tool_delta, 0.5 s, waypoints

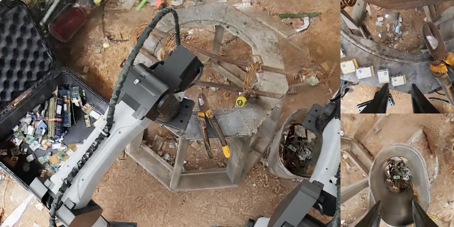R 405 856 330, 20 93 30, 83 0 -56, 45. L 9 713 299, 18 96 21, 93 -10 -37, 33. Camera 1096, 0 92 39, 100 0 0

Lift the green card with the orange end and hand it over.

R500500499500500499501 L476414477510512468497
